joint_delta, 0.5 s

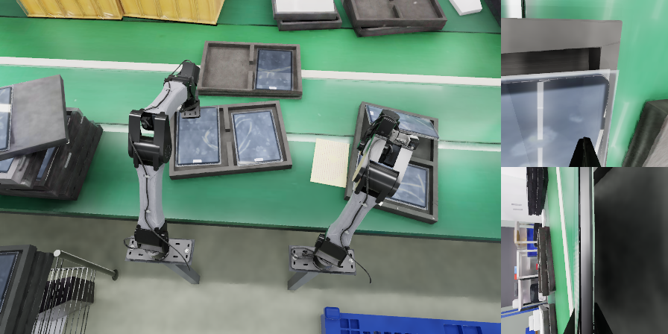R joints -24 116 63 29 16 85, 479 -523 91, 68 -61 -40, -42 11 -90, 9. L joints -6 130 110 -49 -6 -104, 523 223 57, 35 7 -93, 92 14 36, 0. Camera -195 -30 963, 47 2 -88, 6 -100 1

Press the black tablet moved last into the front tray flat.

R501532502517500490491 L500499486458521493500
